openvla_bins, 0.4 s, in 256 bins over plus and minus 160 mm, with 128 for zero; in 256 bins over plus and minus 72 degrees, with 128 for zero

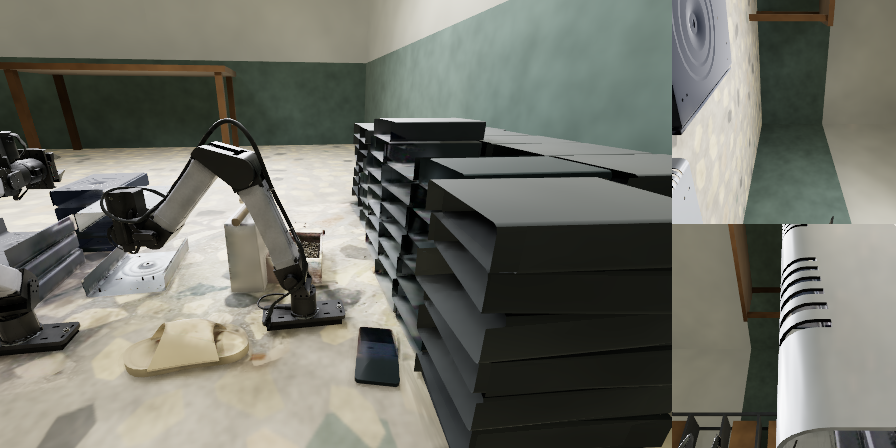R -547 -39 884, -43 -33 84, 0 93 36, 3. L -775 -166 909, -14 -34 93, 0 -94 -35, 32. Camera 514, 0 -93 -36

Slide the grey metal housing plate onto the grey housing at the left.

122 171 131 128 128 128 0 128 128 128 128 128 128 91
